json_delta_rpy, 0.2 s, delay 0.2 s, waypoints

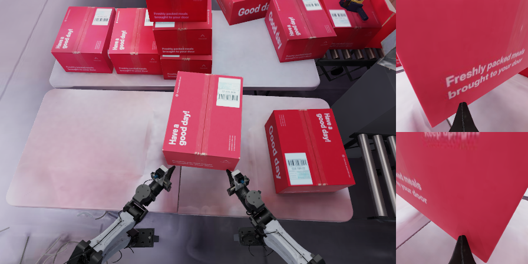R 265 -147 210, 86 49 -15, 50 -87 1, 0. L 280 102 225, 77 -63 -10, -63 -78 0, 0. Camera -17 0 1248, 42 -1 -91, -1 -100 1

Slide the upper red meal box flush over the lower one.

{"right": {"position": {"x": 15.8, "y": -16.2, "z": 20.0}, "rotation": {"roll": 1.3, "pitch": -3.2, "yaw": -5.9}}, "left": {"position": {"x": 4.0, "y": 1.9, "z": -6.0}, "rotation": {"roll": 0.1, "pitch": 0.7, "yaw": 0.8}}}
